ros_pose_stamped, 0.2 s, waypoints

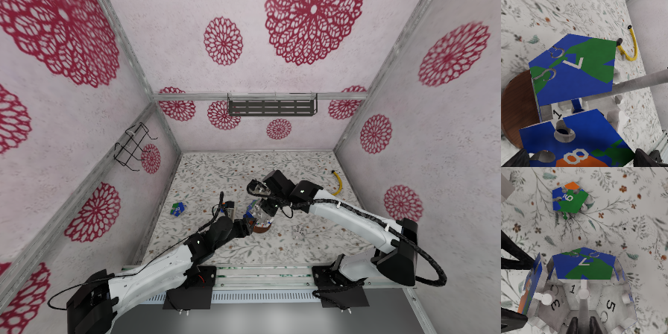R 239 11 195, 27 46 -85, 86 -51 -1, 10. L 189 67 129, 56 -67 -48, -20 -67 71, 76. Camera -56 59 799, 64 0 -77, 0 -100 0
right_pose: {position: {x: 0.2388, y: 0.0107, z: 0.1945}, orientation: {x: -0.836, y: -0.474, z: -0.239, w: 0.140}}
right_gripper: {position: 0.0095}
left_pose: {position: {x: 0.1892, y: 0.0670, z: 0.1286}, orientation: {x: 0.860, y: 0.033, z: 0.313, w: 0.403}}
left_gripper: {position: 0.0762}

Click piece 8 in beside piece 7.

right_pose: {position: {x: 0.2277, y: -0.0015, z: 0.1732}, orientation: {x: -0.849, y: -0.474, z: -0.198, w: 0.125}}
right_gripper: {position: 0.0000}
left_pose: {position: {x: 0.1922, y: 0.0631, z: 0.1354}, orientation: {x: 0.851, y: 0.033, z: 0.317, w: 0.418}}
left_gripper: {position: 0.0355}
